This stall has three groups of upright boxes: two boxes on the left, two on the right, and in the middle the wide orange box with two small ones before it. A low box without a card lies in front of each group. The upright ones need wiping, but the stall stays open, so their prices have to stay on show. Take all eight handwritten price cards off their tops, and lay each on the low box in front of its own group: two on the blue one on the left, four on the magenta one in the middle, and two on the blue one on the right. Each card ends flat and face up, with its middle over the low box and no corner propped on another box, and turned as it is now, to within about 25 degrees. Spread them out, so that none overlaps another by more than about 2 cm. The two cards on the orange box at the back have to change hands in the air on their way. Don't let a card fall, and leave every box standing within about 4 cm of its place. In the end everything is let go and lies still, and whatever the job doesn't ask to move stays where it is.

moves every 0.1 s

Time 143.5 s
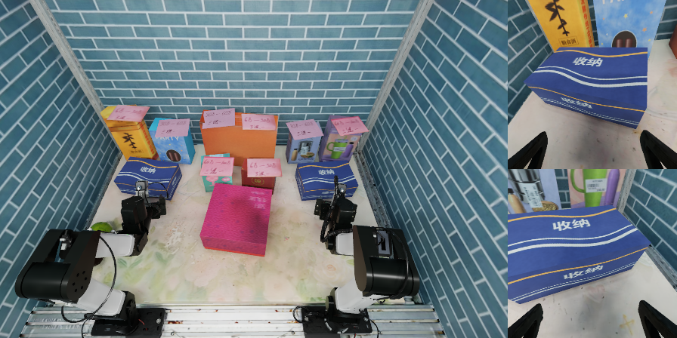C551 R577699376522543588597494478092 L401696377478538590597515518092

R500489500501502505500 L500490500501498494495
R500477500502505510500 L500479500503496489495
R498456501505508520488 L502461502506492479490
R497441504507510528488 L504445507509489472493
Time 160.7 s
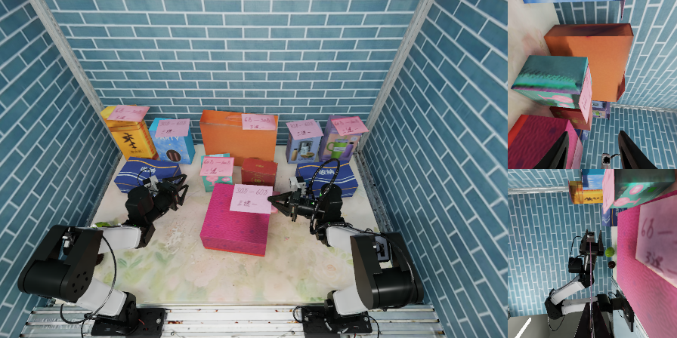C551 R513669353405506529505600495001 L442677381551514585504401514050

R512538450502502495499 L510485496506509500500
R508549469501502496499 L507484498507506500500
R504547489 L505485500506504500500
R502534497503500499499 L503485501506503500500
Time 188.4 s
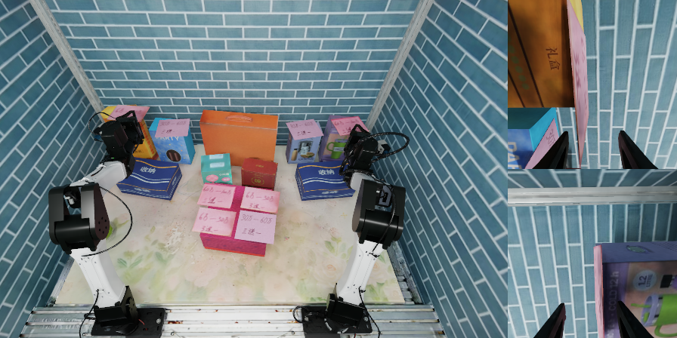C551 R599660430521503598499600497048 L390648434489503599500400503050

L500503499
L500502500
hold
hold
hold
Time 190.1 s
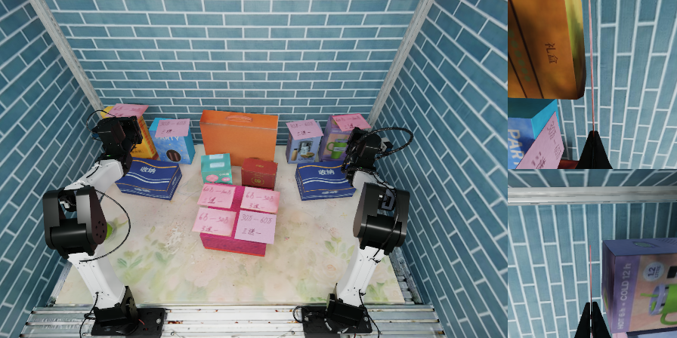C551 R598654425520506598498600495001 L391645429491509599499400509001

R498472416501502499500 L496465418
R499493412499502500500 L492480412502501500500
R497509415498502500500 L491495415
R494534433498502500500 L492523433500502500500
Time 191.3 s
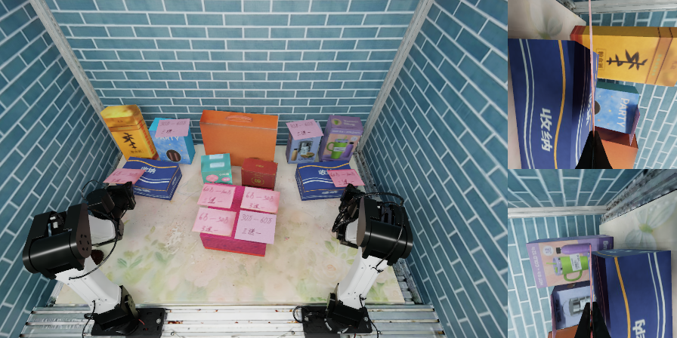C551 R594693389526518595494598483001 L383692391496523597494403522001

R501496494506502497500 L498505502512502506500
R500494494504502498500 L500500499508501504500
R500496493502502498500 L500497498505501503500
R500499493 L500495498503501502500
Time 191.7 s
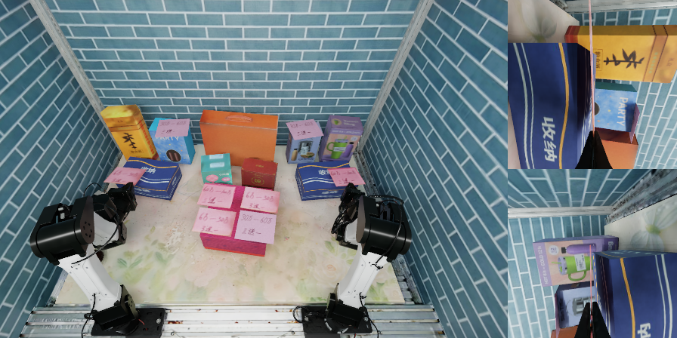C551 R594692389526514596495599486001 L383694391496516599497401516001

R500500493 L499495498502500502500
R500499495 L499496498502500502500
R500496498 L498496498502499502500
R500496499 L498496499502499502500
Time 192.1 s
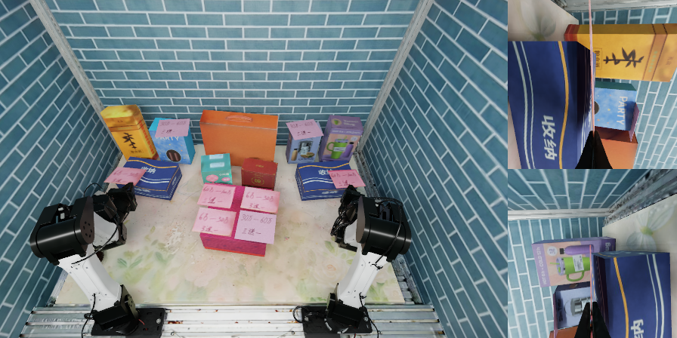C551 R594693387527515595495599486001 L383694391497516599497401516001

R500496499 L498496499
R500497500 L498497500
R500497500 L499498500
R500496500 L499499500
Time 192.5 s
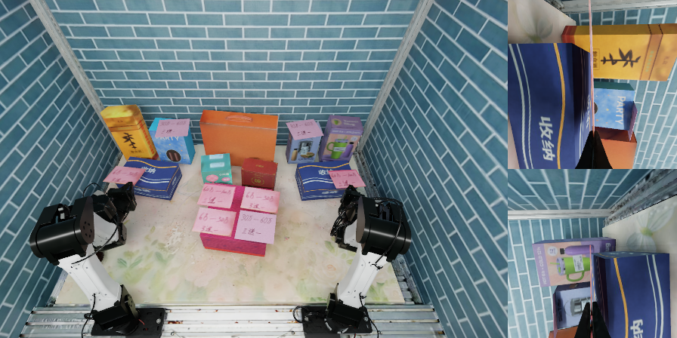C551 R594693387528515595496599486001 L383693391496514599498401514001

R500497500
hold
hold
hold
hold
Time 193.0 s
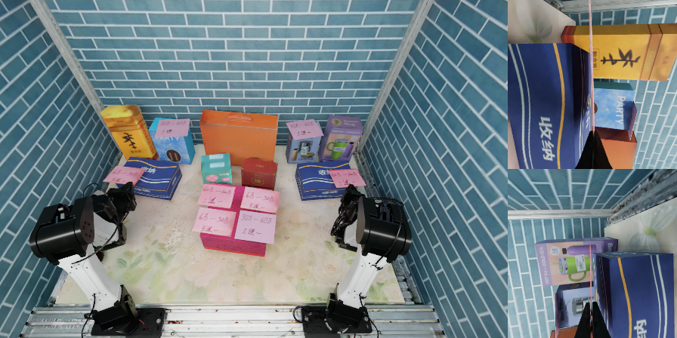C551 R594692387528514595496599487001 L383693391496514599498401514001

R499502500500500500516 L500501500500500500517
R499503501500500500516 L499503501500500500517
R499507501500500500530 L499507501500500500530
R499511501500500501519 L499511500500500500519
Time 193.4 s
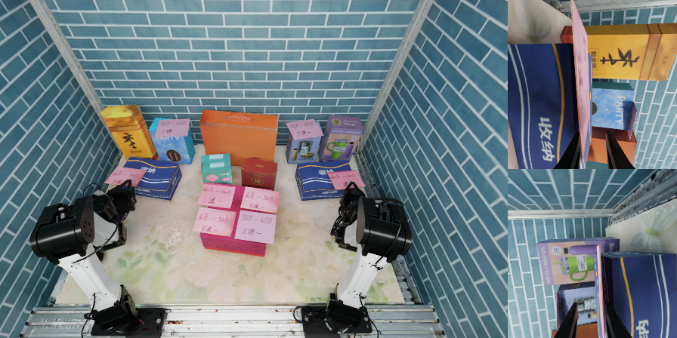C551 R594692387528513595497599488029 L383693391496514599499401514030

R500516500499500501525 L499513500500500500524
R500520500498500501516 L499512500500500500515
R497516490499500501508 L500507490500500500508
R494511481 L500504481
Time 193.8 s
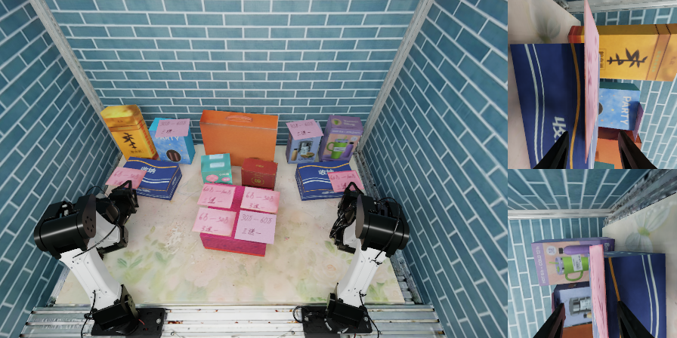C551 R594695386528514595496599487049 L383697389496515599498401515049

R492498474 L500492473
R492483474 L501476473
R494456486 L504449486505502502500
R495444497 L506437497504503502500
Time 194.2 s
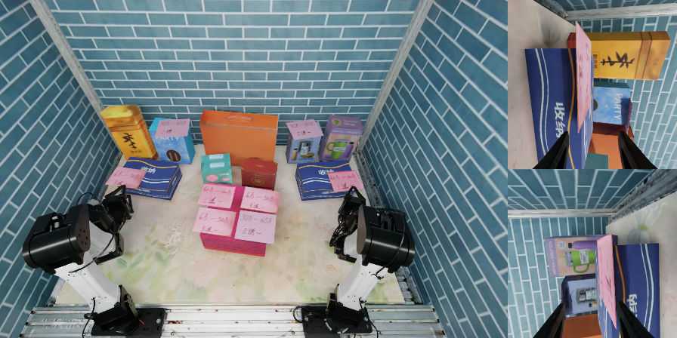C551 R591686378528510596497600491049 L382689381493512599499401512049

R482455517499496501500 L522447516501504500500
R469474535495493502500 L536462532498504498500
R458492548492490503500 L549478545495503497500
R455496551492490503500 L550484547495501496500
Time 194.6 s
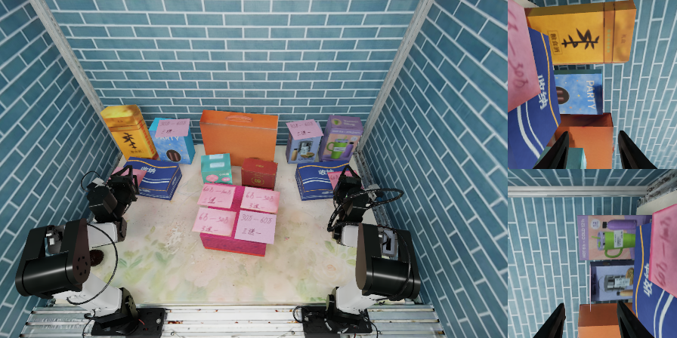C551 R580669389518503598500600497049 L395671391501506600503400506049

R456494552494491502500 L544480547497498496500
R456490554495492501500 L541479549497496496500
R458489551496492501500 L538482547497496497500
R461489548497493501500 L537483544497496497500
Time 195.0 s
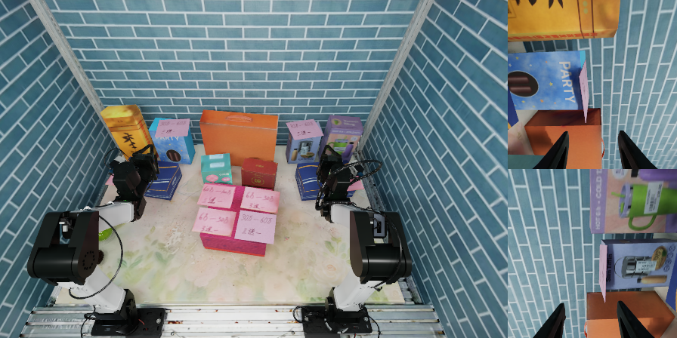C551 R564661405506502600500600498049 L411661407502503600502400503049

R469495540496494501500 L529488536497497497500
R474500534496495500500 L523492530497497498500
R486506522495498500500 L512499519496497498500
R493510513495499500500 L505503510496498498500
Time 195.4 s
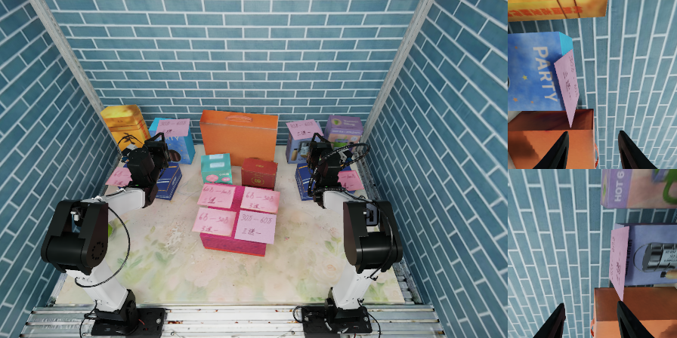C551 R556657414500502600500600498049 L419657415501503600502400503049

R499512507496500500500 L501505505496498498500
R500511506496501500500 L501504504497499498500
R500510506497501500500 L502502504
R500509506497501500500 L503501504
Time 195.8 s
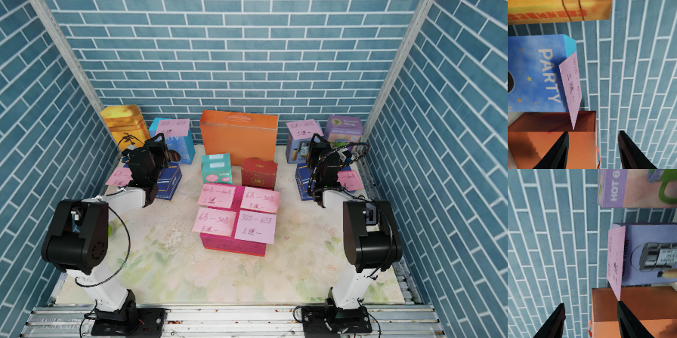C551 R556658415501504600500600496049 L418658415499505600501400505049

R499507506 L503501503
R499503504 L503501502
L502502501
hold
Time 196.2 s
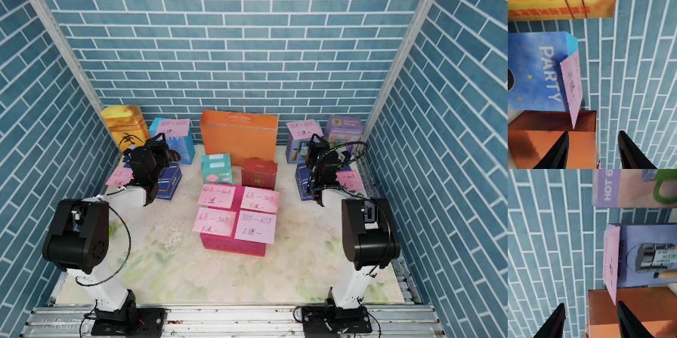C551 R556660416501506600500600494049 L419658416499506600500400506049

hold
hold
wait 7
R499514509501500502500 L501513509501501500500
R498529518502500503500 L501528519502501500500
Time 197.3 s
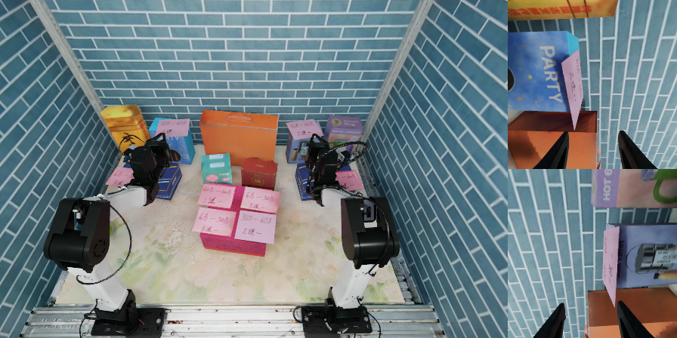C551 R556662417501505600500600495049 L419660417499506600500400506049

R498529531502500503500 L501529532
R498519539502500503500 L500521540502501501500
R499494537505500502500 L499498538505501500500
R500481532506500501500 L500483532506502500500
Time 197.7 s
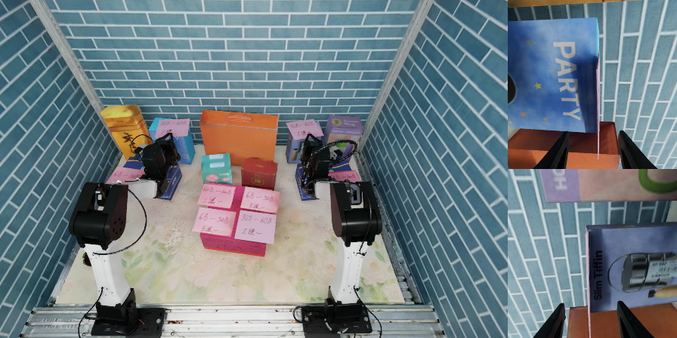C551 R555669430501505600498600495049 L420669430500506600500400506049

R501488517503500501500 L499487517504501500500
R502500507 L497496507
R503509500 L496507501
R503510500 L496509501
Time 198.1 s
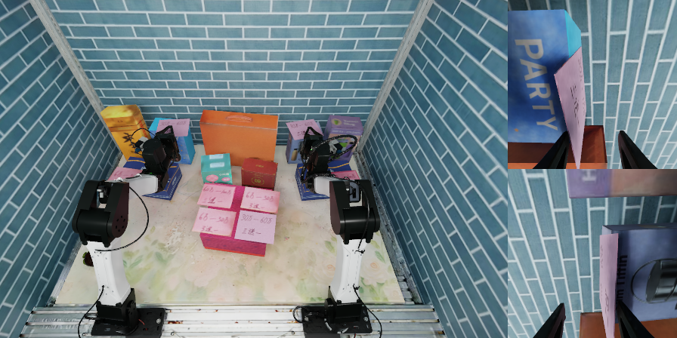C551 R555666433501502600497600498049 L421664433500502600499400502049

R503508500 L496509501
R502507499 L496509501
R501504499 L497507500
R500503499 L498504500
